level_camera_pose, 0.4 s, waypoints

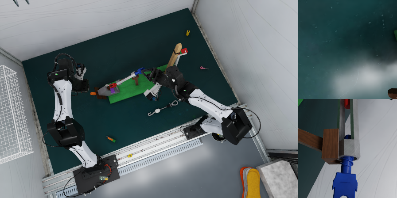R -14 888 357, -82 36 45, -43 -90 -5, 61. L -354 988 313, 10 99 12, 99 -9 -6, 41. Camera 1093, 0 97 25, 100 0 0
R497722339418536545457410495061 L412747328510599512599491494041

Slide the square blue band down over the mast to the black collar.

L399745326494598521595499533040
